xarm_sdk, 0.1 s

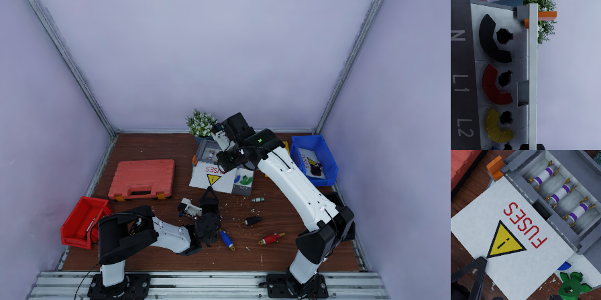R 330 -64 291, 45 33 -83, 59 -81 0, 31. L 297 0 143, 100 4 -4, 4 0 100, 4. Camera -117 -69 877, 64 1 -77, 0 -100 -1
right.set_servo_cartesian([329.5, -64.4, 291.4, -179.7, -34.0, 35.7])
right.set_gripper_position(294)
left.set_servo_cartesian([296.7, -0.2, 143.0, 92.1, -0.3, 92.2])
left.set_gripper_position(36)

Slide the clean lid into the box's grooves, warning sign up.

right.set_gripper_position(301)
left.set_servo_cartesian([296.2, 3.2, 144.0, 92.2, -0.3, 93.3])
left.set_gripper_position(0)
